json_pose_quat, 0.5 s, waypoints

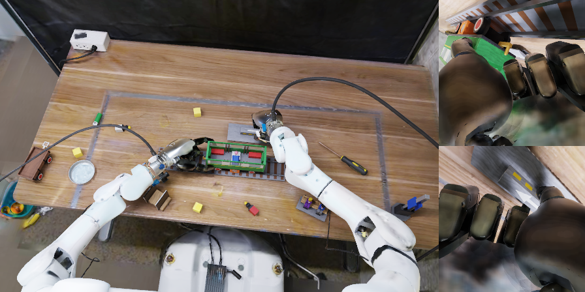R 631 -75 33, 7 34 -94, -100 0 -8, 19, tips 37 -143 241, 38 -171 241, 32 -137 144, 51 -142 133, 63 -144 118. L 504 73 60, -1 -83 -56, 100 -1 0, 64, tips -48 130 237, -50 207 237, -17 148 143, 1 156 132, 19 161 122. Camera 32 1 1135, 43 4 -90, 9 -100 0
{"right": {"position": [0.631, -0.075, 0.033], "rotation": [0.149, -0.703, 0.690, 0.093], "gripper": 0.019, "thumb": [0.037, -0.143, 0.241], "index": [0.038, -0.171, 0.241], "middle": [0.032, -0.137, 0.144], "ring": [0.051, -0.142, 0.133], "little": [0.063, -0.144, 0.118]}, "left": {"position": [0.504, 0.073, 0.060], "rotation": [0.332, 0.629, 0.619, -0.333], "gripper": 0.064, "thumb": [-0.048, 0.130, 0.237], "index": [-0.050, 0.207, 0.237], "middle": [-0.017, 0.148, 0.143], "ring": [0.001, 0.156, 0.132], "little": [0.019, 0.161, 0.122]}}

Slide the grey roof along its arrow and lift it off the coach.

{"right": {"position": [0.629, -0.072, 0.032], "rotation": [0.148, -0.704, 0.687, 0.096], "gripper": 0.004, "thumb": [0.037, -0.142, 0.241]}, "left": {"gripper": 0.055}}
